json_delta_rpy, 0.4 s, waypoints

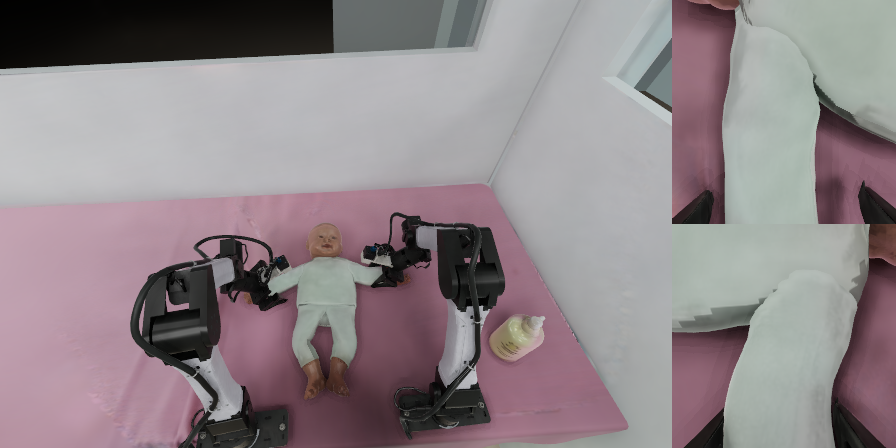R 369 -131 22, 5 68 -73, 100 -8 -1, 64. L 355 168 26, 23 -55 -80, -93 -37 -1, 91. Camera -87 13 828, 64 -4 -76, -9 -100 -2

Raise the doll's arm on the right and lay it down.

{"right": {"position": {"x": -0.1, "y": -8.8, "z": 5.1}, "rotation": {"roll": -11.6, "pitch": 0.3, "yaw": -0.1}, "grip": 0.26}, "left": {"position": {"x": 0.0, "y": -0.1, "z": 0.0}}}
